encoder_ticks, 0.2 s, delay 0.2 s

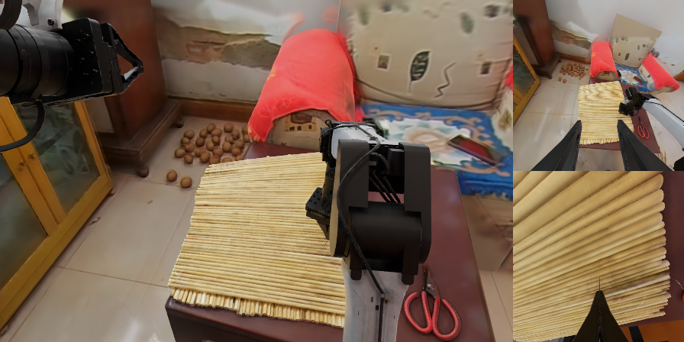R joints 4 125 100 -65 0 24, 418 -152 52, 0 0 -100, -35 -94 0, 1. L joints -8 62 103 -67 1 -17, 258 142 462, 89 -14 -44, -2 -96 26, 50. Camera -97 -87 631, 76 14 -63, 18 -98 0
2092,3475,3190,1305,2049,2322,1,1959,2751,3220,1285,2061,1859,50

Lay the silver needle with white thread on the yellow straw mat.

2092,3489,3166,1337,2049,2321,0,1959,2751,3220,1285,2061,1859,50
